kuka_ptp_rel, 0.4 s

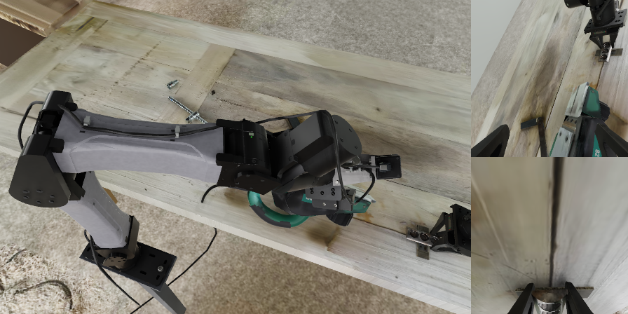R joints -18 104 61 -53 -13 71, 278 -354 14, -2 26 -97, -100 -1 2, 32. L joints -68 88 77 -24 -23 27, 233 -84 259, 65 -55 -53, -75 -33 -58, 91. Camera -118 -1 705, 55 20 -81, 34 -94 0

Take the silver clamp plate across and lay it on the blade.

R: PTP_REL {A1 -0.11, A2 0.29, A3 0.58, A4 -0.59, A5 -0.13, A6 -0.31}
R: GRIP(52.5)
L: GRIP(92.0)
